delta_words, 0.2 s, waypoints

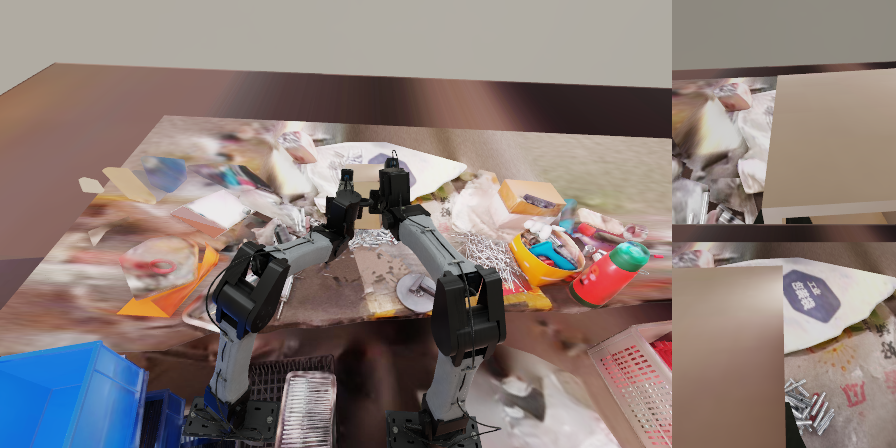R 150 605 645, 4 51 86, 100 0 -4, 4. L 36 610 666, 5 16 99, 100 2 -5, 4. Camera 831, 1 75 66, 100 -2 0

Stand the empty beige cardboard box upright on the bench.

R right 4 down 12 tipnear 1 cw 1 tipright 1 close 4 L right 3 down 2 near 1 cw 1 close 1
